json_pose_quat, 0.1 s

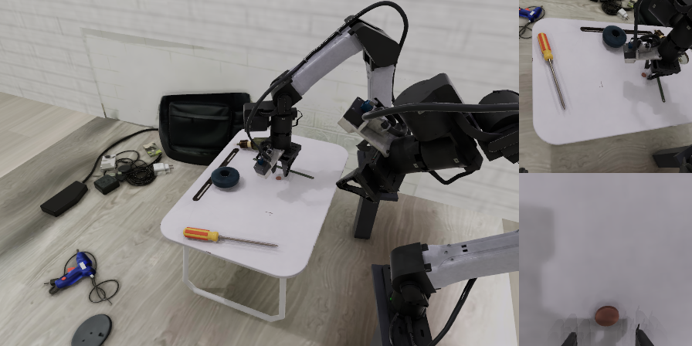R 290 -165 25, -1 0 -100, 91 -42 -1, 34. L 140 146 290, 64 -49 -59, -42 -87 27, 90. Camera 235 687 679, 11 -78 -61, -99 -14 0
{"right": {"position": [0.290, -0.165, 0.025], "rotation": [0.001, -0.841, -0.541, 0.003], "gripper": 0.034}, "left": {"position": [0.140, 0.146, 0.290], "rotation": [0.215, 0.881, -0.139, 0.397], "gripper": 0.090}}

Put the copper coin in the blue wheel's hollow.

{"right": {"position": [0.292, -0.163, 0.018], "rotation": [0.001, -0.845, -0.535, 0.003], "gripper": 0.033}, "left": {"position": [0.140, 0.145, 0.290], "rotation": [0.215, 0.882, -0.139, 0.396]}}
